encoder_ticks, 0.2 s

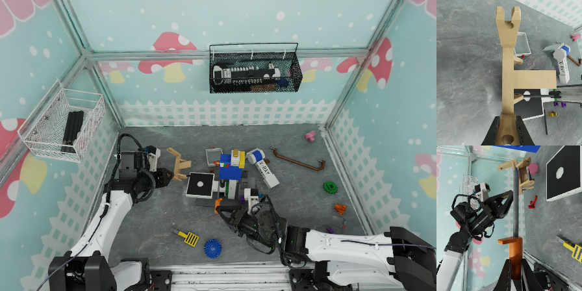R joints 69 67 28 28 12 87, 168 36 213, 54 82 -20, -3 -22 -98, 13. L joints 0 68 50 -31 27 -11, 322 228 175, 58 -46 -67, -13 -87 48, 20. Camera -121 48 892, 63 -1 -77, -1 -100 0
2836,2808,2368,2362,2190,3037,13,2047,2827,2618,1699,2359,1919,20

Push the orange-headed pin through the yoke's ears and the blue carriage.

2836,2809,2368,2362,2190,3037,0,2048,2798,2553,1857,2470,1736,0
